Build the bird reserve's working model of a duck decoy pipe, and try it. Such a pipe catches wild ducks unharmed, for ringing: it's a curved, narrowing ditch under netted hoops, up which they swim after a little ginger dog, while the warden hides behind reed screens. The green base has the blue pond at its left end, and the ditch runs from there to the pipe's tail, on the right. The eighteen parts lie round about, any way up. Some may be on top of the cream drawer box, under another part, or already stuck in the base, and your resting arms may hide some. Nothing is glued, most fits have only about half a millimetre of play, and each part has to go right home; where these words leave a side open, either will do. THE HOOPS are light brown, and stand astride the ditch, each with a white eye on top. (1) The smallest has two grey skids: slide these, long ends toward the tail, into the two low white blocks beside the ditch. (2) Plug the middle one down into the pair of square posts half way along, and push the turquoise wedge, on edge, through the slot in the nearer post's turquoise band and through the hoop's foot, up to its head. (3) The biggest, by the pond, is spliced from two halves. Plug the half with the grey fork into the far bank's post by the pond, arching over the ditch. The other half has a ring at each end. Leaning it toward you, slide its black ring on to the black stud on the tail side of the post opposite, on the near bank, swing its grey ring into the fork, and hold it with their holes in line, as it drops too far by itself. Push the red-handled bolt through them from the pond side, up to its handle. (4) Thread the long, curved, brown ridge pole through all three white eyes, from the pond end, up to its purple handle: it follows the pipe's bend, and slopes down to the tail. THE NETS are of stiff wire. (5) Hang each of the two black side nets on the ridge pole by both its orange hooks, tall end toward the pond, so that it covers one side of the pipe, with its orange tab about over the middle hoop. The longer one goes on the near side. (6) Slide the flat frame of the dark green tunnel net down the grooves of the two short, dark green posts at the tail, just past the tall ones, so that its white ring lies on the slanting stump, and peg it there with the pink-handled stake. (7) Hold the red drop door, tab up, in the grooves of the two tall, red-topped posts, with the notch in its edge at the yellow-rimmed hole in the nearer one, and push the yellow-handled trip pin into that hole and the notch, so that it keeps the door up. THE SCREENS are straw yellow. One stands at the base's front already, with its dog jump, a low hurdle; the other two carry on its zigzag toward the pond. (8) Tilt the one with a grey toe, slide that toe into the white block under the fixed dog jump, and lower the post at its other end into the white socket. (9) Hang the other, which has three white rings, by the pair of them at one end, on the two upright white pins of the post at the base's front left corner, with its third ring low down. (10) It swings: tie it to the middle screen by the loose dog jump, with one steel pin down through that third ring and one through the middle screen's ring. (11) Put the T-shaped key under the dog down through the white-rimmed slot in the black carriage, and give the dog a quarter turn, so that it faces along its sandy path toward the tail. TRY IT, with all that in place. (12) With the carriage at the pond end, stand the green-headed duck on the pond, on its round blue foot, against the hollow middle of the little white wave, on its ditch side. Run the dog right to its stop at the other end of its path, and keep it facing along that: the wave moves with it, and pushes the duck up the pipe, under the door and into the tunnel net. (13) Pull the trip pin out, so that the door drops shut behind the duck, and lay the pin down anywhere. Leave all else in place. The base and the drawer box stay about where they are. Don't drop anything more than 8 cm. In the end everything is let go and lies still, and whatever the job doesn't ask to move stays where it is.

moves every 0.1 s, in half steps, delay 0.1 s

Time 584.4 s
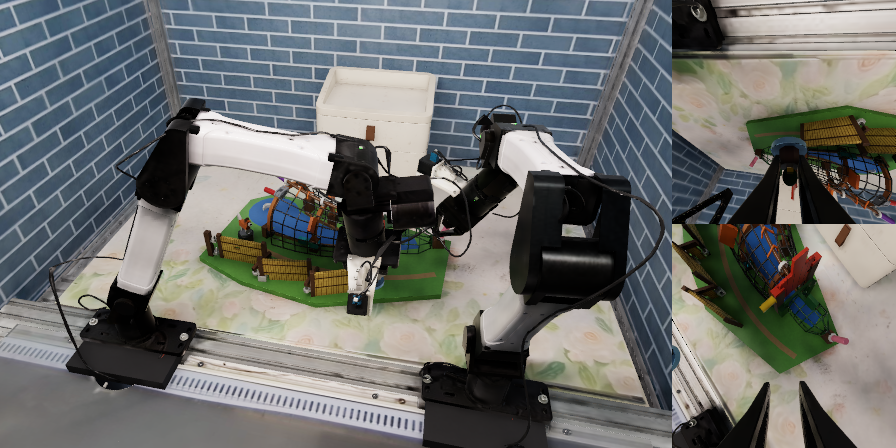C538 R547635419465587534566497575029 L513642397515597522402511517019

L442366538480426470490
L443370541477418464490
L453386543474410458490
L464402543473408458490
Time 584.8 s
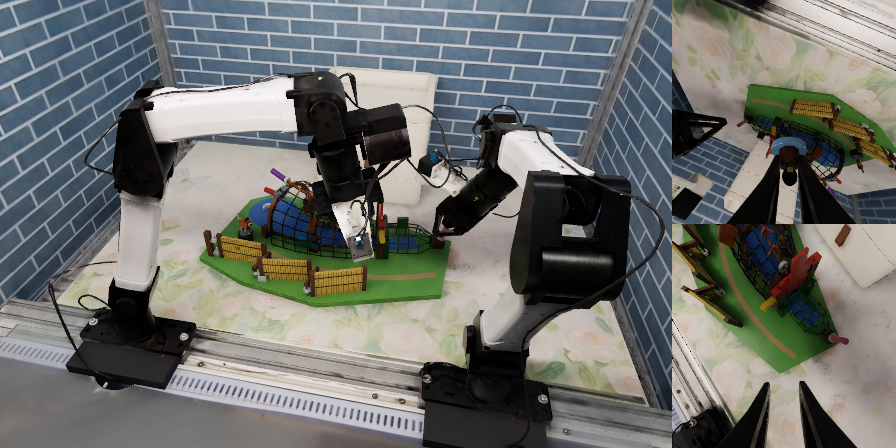C538 R547635419465587534566497575029 L505619405525594522407530477019

L475424543471408457490
L485438546470408459490
L493446551469406456490
L498448554470406454490
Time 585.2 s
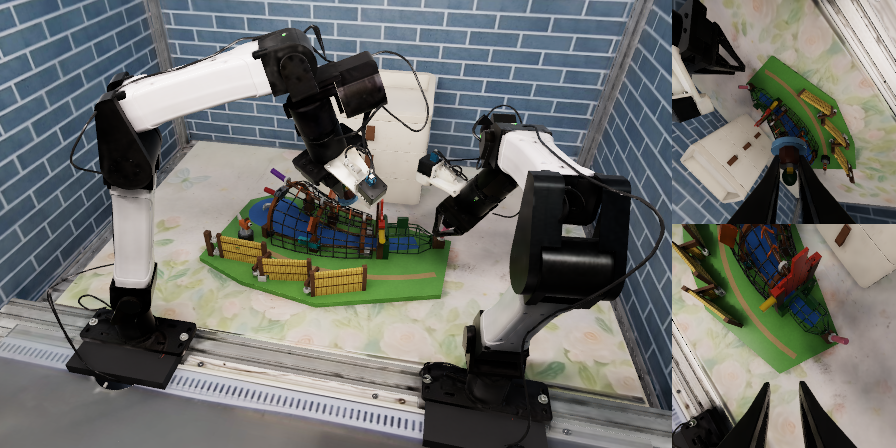C538 R547635419465587534566497575029 L503610412532592524434540436019

L502454560468406453490
L504456565468408453490
L507458575468408453490
L510464583468408453490
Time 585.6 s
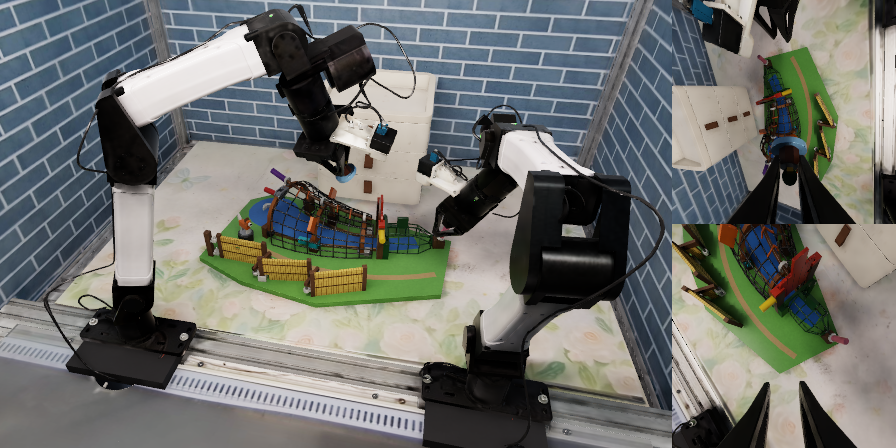C538 R547635419465587534566497575029 L502605423537589528478538410019

L510478594466408457490
L509496600467408462490
L503510613465408465490
L497514618465410465490
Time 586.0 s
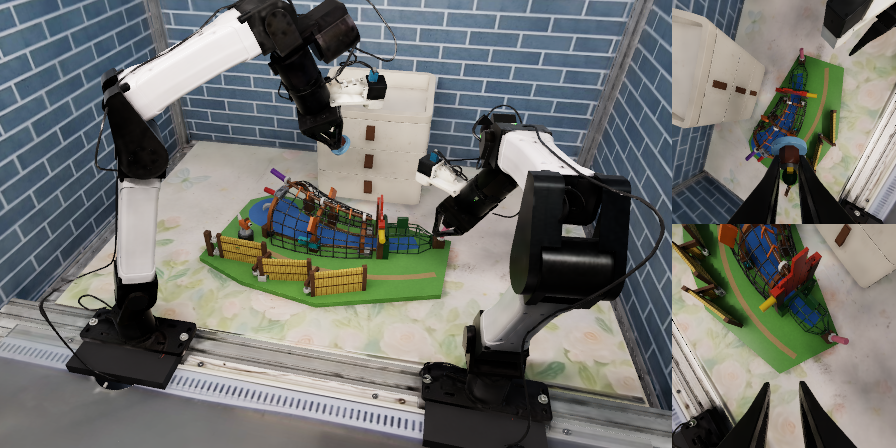C538 R547635419465587534566497575029 L500602439537587533527524407019

L484514628467410466490
L473518632466410468490
L464526628467414470490
L455538624466416472490
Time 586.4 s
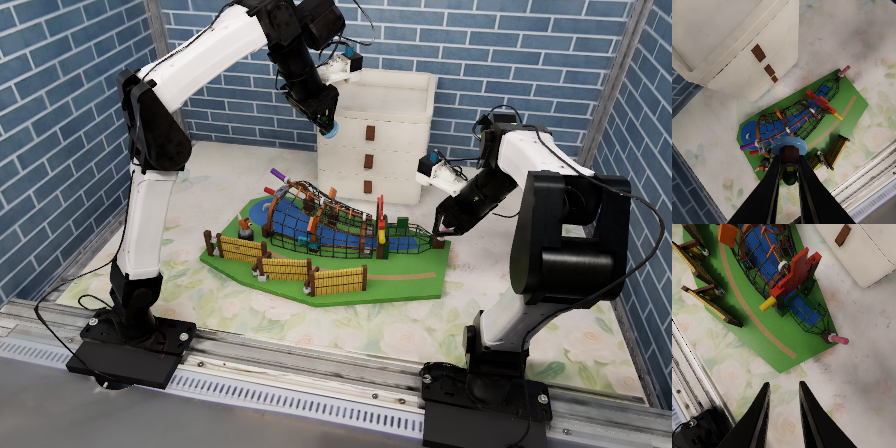C538 R547635419465587534566497575029 L495604462533587537569505428019

L444550615465418476490
L439554611465420476490
L435560605464420478490
L431568599462422477490
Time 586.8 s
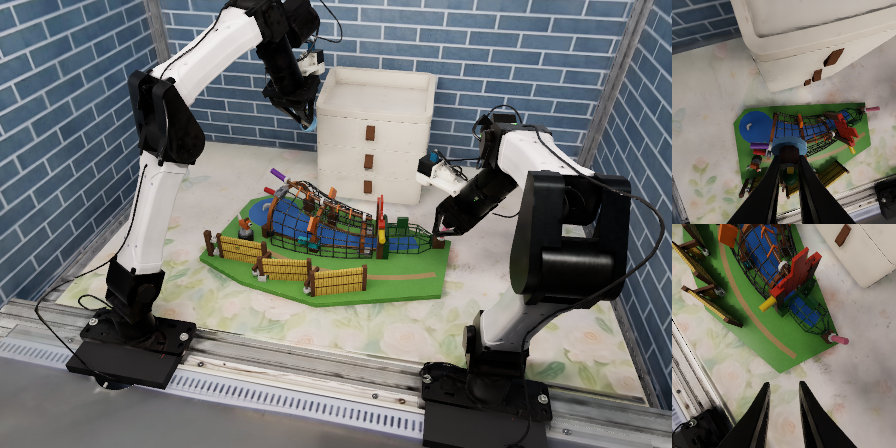C538 R547635419465587534566497575029 L482612481525590534592488464019

L430582585459420478490
L429596574455418478490
L440614553451418483490
L451634538445420485490
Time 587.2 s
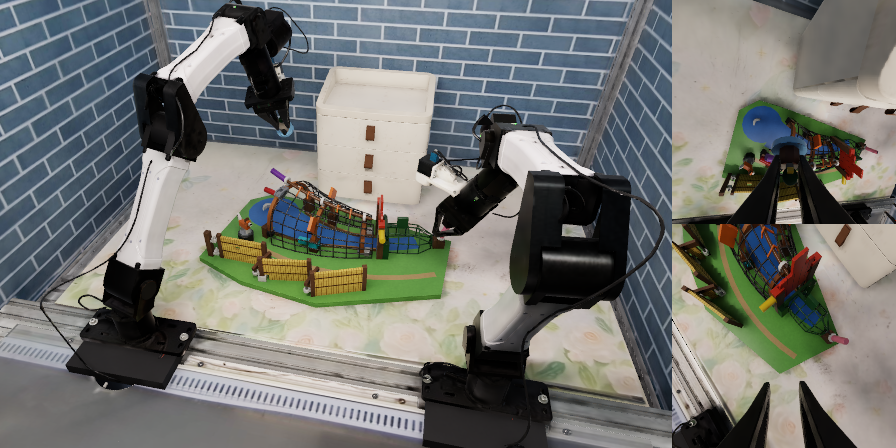C538 R547635419465587534566497575029 L468624495520595525597477508019

L471652507443426491490
L484658487441432494490
L497644466448446499490
L506626461458456501490
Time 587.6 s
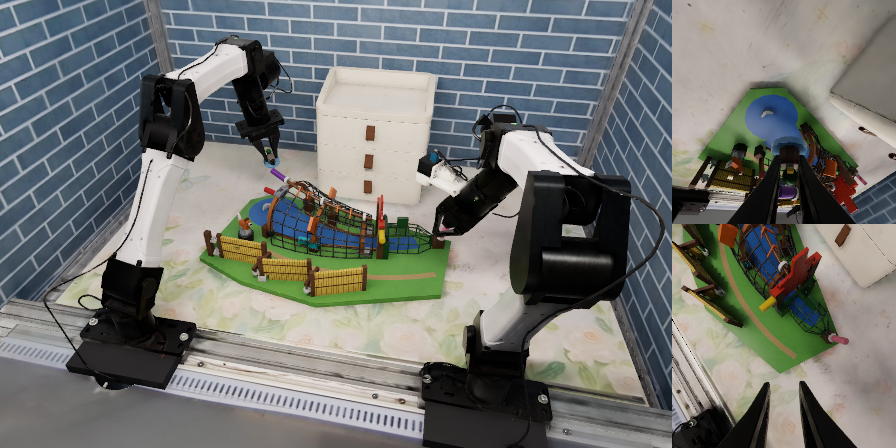C538 R547635419465587534566497575029 L462647492515599502588486545019

L507600464469468502490
L507578468475476502490
L509558480484482502490
L507552483487486501490
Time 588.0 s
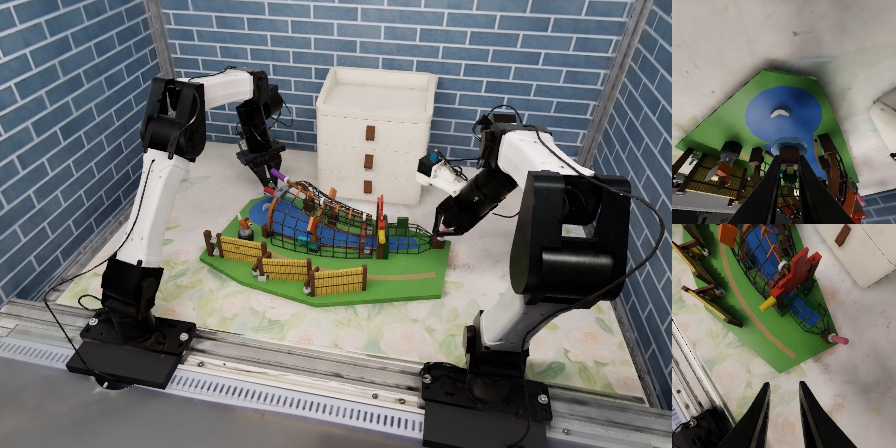C538 R547635419465587534566497575029 L461659487514599491581494558019

L504554480486490503490
L503554477486492503490
L505542485488496502490
L506532487491496500490
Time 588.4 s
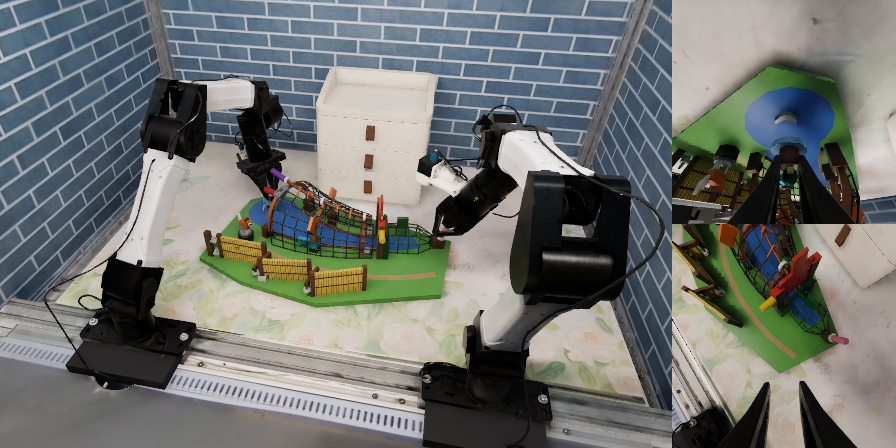C538 R547635419465587534566497575029 L460664484513598487579498561019

L506524492493498501490
L504522491493498501490
L503520488493498501490
L503520488493498501490
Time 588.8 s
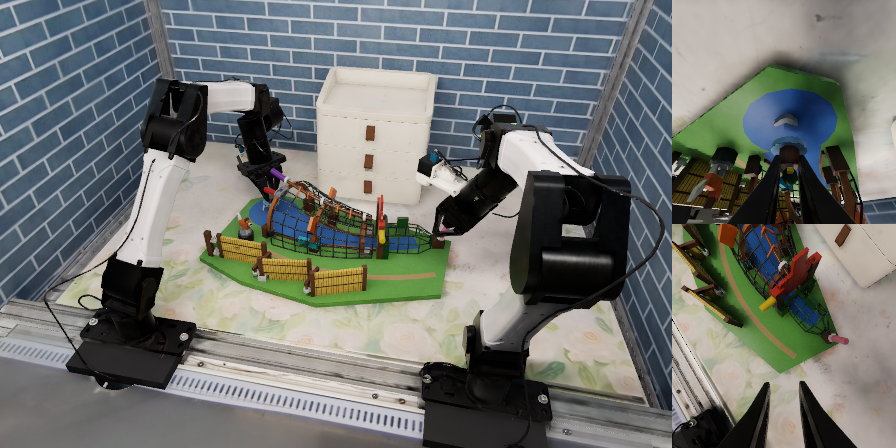C538 R547635419465587534566497575029 L460665485513598488579497561019

L503518488493498501490
L503514493493500501490
L502508496
hold
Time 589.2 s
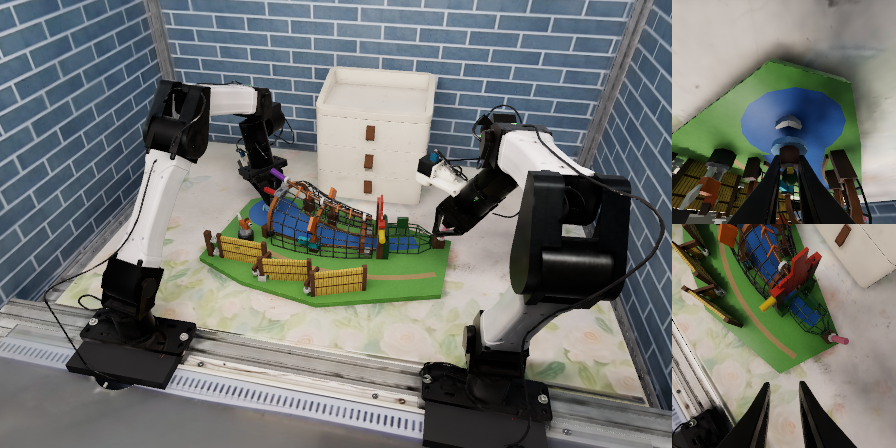C538 R547635419465587534566497575029 L461668483513598485578499562019

L500494500
L499488502
L501488503
L501490503
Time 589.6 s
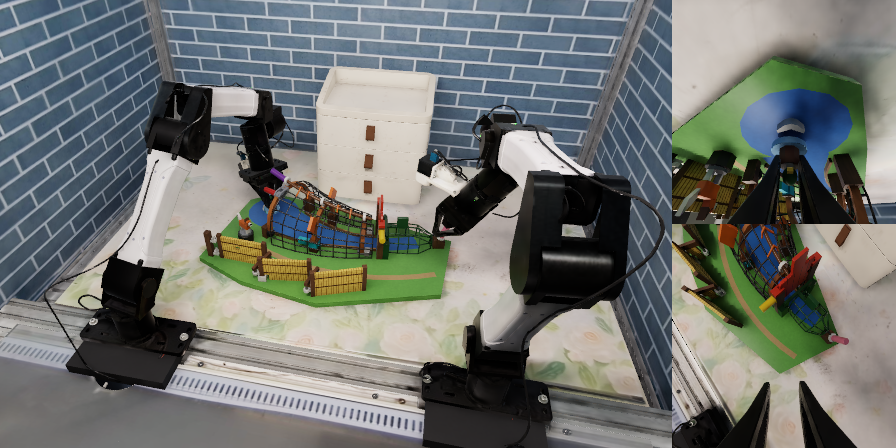C538 R547635419465587534566497575029 L461668483512598483578501562019

L499494502
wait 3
L498502504
L496508505
L494512508502500501490
L493516510
L492518509
L493522510
L493526510
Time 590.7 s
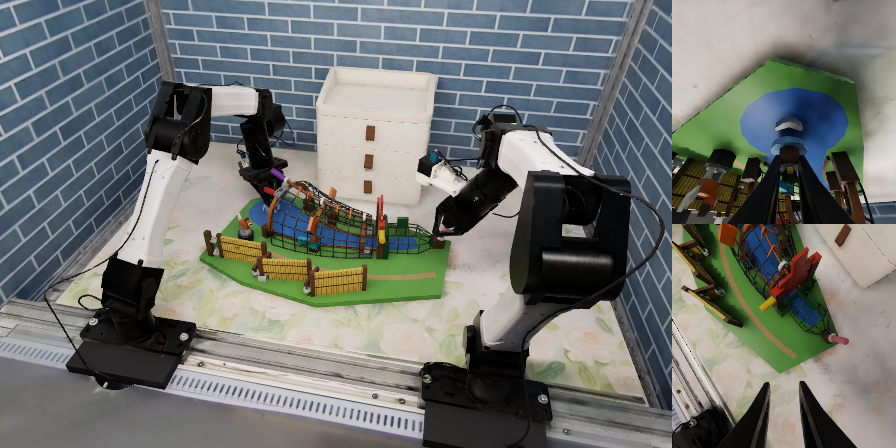C538 R547635419465587534566497575029 L461668483513598484579500562019

L494524508
L493524506
L491522505
L491522505
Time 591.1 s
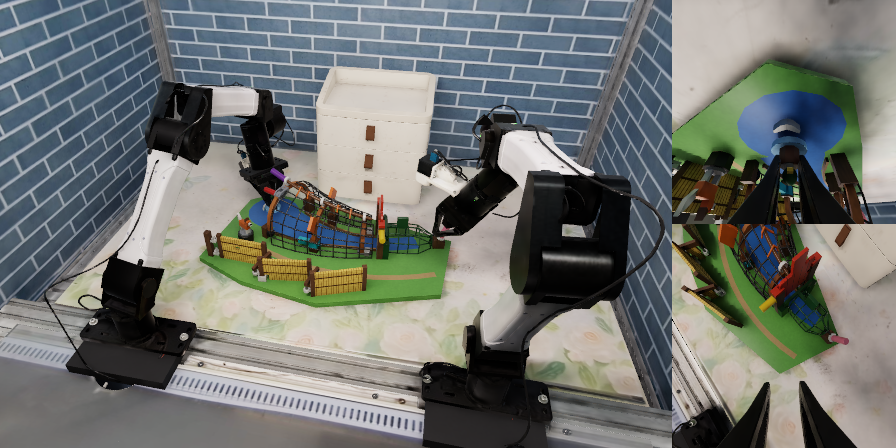C538 R547635419465587534566497575029 L461668484513598484579500562019

L491520505
L492520503
L491514500
L494510499
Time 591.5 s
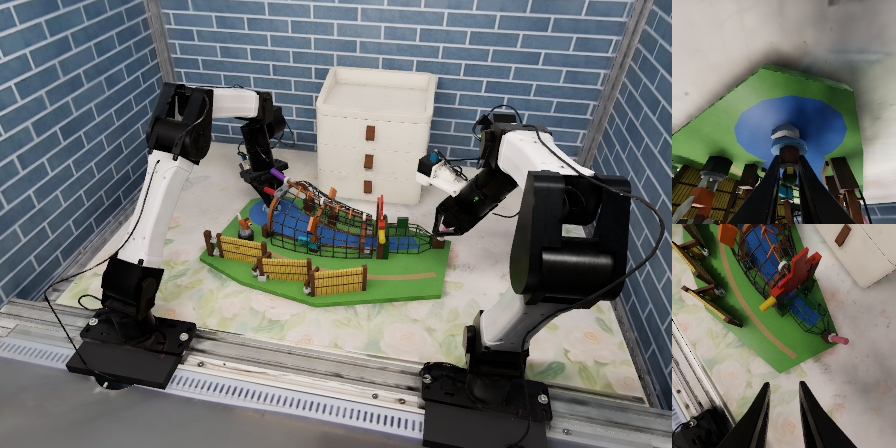C538 R547635419465587534566497575029 L461670484513598484579500562019

L496504500
hold
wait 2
R493494517498504499500 L500498500502500501514
R486490533494508498500 L500498500502500501512
